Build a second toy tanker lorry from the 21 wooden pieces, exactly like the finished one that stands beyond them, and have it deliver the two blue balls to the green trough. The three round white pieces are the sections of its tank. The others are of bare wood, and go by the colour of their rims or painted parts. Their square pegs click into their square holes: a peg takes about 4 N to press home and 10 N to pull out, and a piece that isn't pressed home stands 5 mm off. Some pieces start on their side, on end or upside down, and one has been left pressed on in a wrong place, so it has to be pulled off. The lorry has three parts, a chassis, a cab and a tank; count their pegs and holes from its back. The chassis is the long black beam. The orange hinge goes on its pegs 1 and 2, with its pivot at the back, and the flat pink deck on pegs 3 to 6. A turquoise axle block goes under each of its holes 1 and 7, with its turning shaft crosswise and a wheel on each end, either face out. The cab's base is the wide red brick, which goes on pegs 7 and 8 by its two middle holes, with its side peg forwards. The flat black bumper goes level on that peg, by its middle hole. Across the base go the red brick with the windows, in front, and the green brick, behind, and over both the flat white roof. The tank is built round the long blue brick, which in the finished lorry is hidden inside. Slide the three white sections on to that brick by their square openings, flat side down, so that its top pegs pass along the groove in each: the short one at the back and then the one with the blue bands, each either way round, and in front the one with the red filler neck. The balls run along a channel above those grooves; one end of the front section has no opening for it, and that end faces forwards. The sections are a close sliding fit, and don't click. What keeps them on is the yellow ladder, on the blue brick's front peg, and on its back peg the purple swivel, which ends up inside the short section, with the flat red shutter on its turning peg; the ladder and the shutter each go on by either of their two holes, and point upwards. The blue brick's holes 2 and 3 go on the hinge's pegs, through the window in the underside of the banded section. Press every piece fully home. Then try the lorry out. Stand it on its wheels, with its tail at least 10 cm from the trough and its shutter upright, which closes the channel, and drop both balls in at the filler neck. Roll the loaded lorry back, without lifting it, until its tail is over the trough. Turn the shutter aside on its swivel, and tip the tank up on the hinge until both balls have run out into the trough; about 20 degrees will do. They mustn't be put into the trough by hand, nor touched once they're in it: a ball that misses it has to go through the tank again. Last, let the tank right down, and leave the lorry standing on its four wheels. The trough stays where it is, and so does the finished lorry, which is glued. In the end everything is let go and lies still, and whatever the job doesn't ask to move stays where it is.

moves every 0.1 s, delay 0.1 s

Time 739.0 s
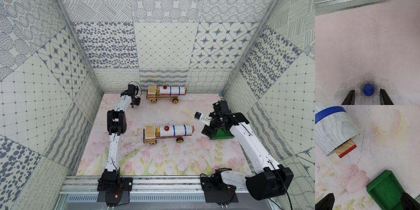C550 R577675350483591538550474583087 L457720433509588547598500481033

L502508503
L502505502
L502502502
L502499502
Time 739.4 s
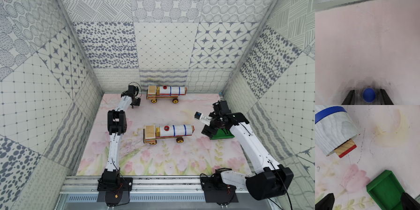C550 R577675350483591538550474583087 L457722434509588546598500481033

L502498502
L502498502
L502498502
L502499501
hold
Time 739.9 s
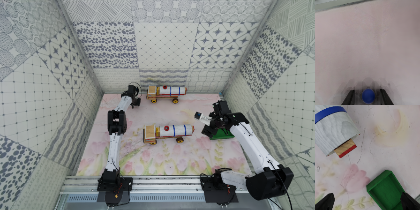C550 R577675350483591538550474583087 L457722434510588547598500480033

hold
hold
hold
hold
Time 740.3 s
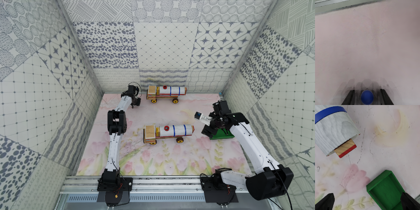C550 R577675350483591538550474583087 L458722434510587547598500479033

L500500499500500500466
L499500499500500500466
L499500499500500500486
L499500498499500500486
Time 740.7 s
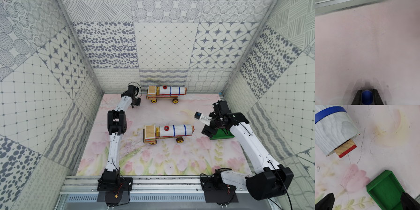C550 R577675350483591538550474583087 L458722435511587548598500479014

L499500498499500501486
L499500498
L499501497
L499501497
L499500498
L499501498
L500500498
L500500498
L500500498
L500500498
L500500498
L500500498
L500500498
L500500498
L500491498500500500490
L501482498502500500490
L507464492502503500490
L513448488504506499490
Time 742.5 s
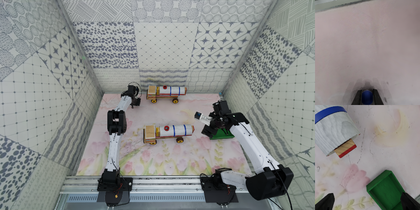C550 R577675350483591538550474583087 L457722433510588545598500478014

L521434480506509499490
L531425474508511499490
L539428467508512498490
L543435464508513497490
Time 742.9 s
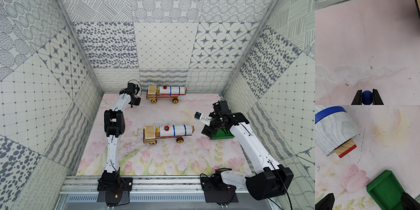C550 R577675350483591538550474583087 L462705421512590543596501471014

L539450467507511497490
L533459472506509497490
L530465476506508497490
L522473487506505497490
